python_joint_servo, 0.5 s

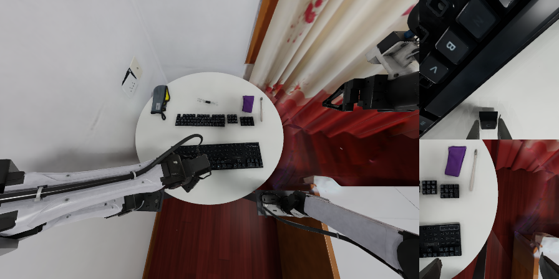R joints -13 78 98 -85 -6 -12, 273 -352 316, 46 2 -89, 2 -100 -1, 92. L joints -66 89 44 -46 0 -25, 93 100 23, 1 0 -100, -65 -76 -1, 15. Camera 54 -3 573, 38 2 -92, 3 -100 -1
right.servo_j([-0.227, 1.353, 1.719, -1.483, -0.111, -0.213])
right.gripper.move(0.092)
left.servo_j([-1.158, 1.555, 0.773, -0.798, -0.001, -0.443])
left.gripper.move(0.015)

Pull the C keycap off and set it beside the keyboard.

left.servo_j([-1.157, 1.549, 0.773, -0.798, 0.006, -0.442])
left.gripper.move(0.010)
